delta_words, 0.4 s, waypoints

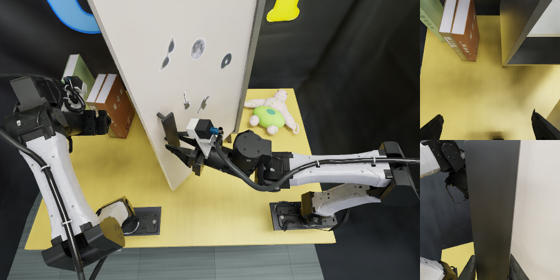R -86 469 276, -93 -7 35, 35 0 94, 30. L -337 537 382, 1 78 63, 100 -2 1, 88. Camera 963, 0 86 51, 100 0 0

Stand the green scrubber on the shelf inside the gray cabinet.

R left 78 up 1 away 84 tipaway 1 cw 22 tipright 1 close 30 L left 31 up 11 away 4 tipnear 2 ccw 1 tipleft 1 open 2
